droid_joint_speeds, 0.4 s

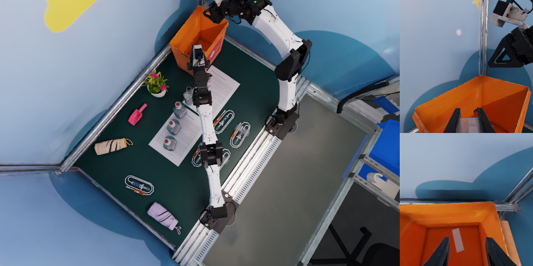R joints -12 123 130 -41 -10 -7, 589 -399 298, 83 0 -56, 1 -100 0, 40. L joints -45 163 154 20 0 0, 536 -233 266, 70 -69 19, -71 -71 0, 21. Camera 211 167 941, 11 -14 -98, -80 -60 0

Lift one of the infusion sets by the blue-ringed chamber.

[0.00, 0.00, 0.00, 0.00, 0.00, 0.00, 0.57, 0.00, -0.01, -0.03, 0.02, -0.02, 0.01, 0.40]
